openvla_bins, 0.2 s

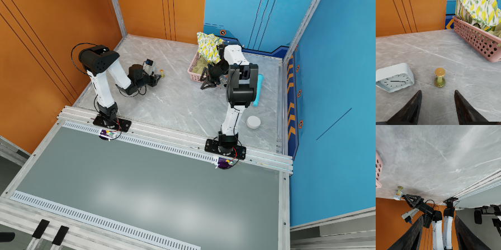R 73 -209 999, -62 43 66, 7 87 -50, 51. L -192 -303 1192, 50 -46 73, 84 45 -30, 54. Camera 888, 0 -54 -84

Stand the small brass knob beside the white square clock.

128 128 128 128 128 128 144 123 131 123 128 127 127 151
